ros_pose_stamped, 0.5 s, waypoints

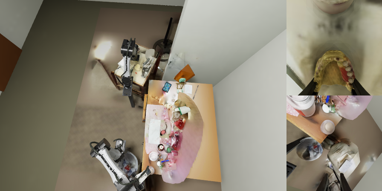R 192 -447 214, 34 -8 -94, 63 -72 29, 21. L 31 681 -99, 0 30 -95, 100 -9 -3, 51. Camera 193 -210 1236, -3 33 -94, 100 8 0
right_pose: {position: {x: 0.1921, y: -0.4468, z: 0.2137}, orientation: {x: 0.915, y: 0.362, z: 0.146, w: 0.099}}
right_gripper: {position: 0.0205}
left_pose: {position: {x: 0.0312, y: 0.6813, z: -0.0991}, orientation: {x: -0.730, y: -0.666, z: -0.103, w: 0.111}}
left_gripper: {position: 0.0510}

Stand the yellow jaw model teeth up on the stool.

right_pose: {position: {x: 0.1921, y: -0.4463, z: 0.2144}, orientation: {x: 0.915, y: 0.363, z: 0.145, w: 0.100}}
right_gripper: {position: 0.0202}
left_pose: {position: {x: 0.0396, y: 0.6988, z: -0.1044}, orientation: {x: -0.729, y: -0.661, z: -0.135, w: 0.118}}
left_gripper: {position: 0.0452}
